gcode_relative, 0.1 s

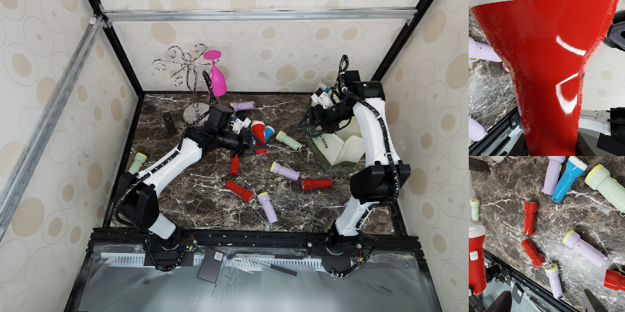R 346 -184 267, 11 59 -80, 10 -81 -58, 61. L 264 -18 253, 1 -90 -44, 3 -44 90, 37. Camera -178 44 985, 49 3 -87, 3 -100 -2

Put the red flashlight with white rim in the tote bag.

T1 G91 G1 X-7.6 Y15.5 Z0.1 A4.2 B1.9 C0.3 S61.4
T2 G91 G1 X0.0 Y0.0 Z0.0 A0.0 B0.0 C0.0 S0.0
